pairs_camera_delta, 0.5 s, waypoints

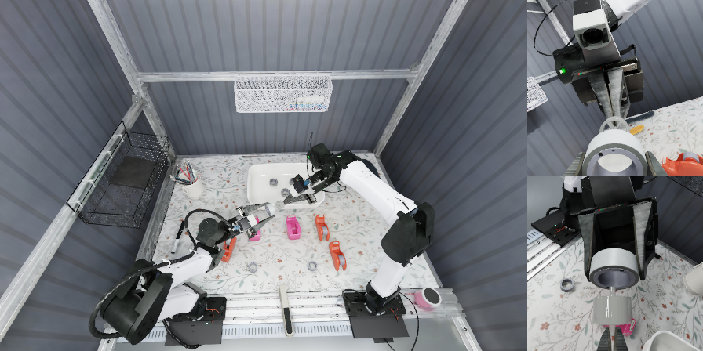R 74 88 714, -83 54 15, -48 -82 31, 4. L 13 115 696, 91 -42 4, 42 90 -9, 43. Camera 886, -1 -63 -77

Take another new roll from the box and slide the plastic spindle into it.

R: position x=+0 y=+0 z=+0 rotation rx=+0.3 ry=+0.3 rz=+0.1 grip=-4 | L: position x=-1 y=+1 z=-4 rotation rx=+0.8 ry=+0.4 rz=-0.2 grip=-3
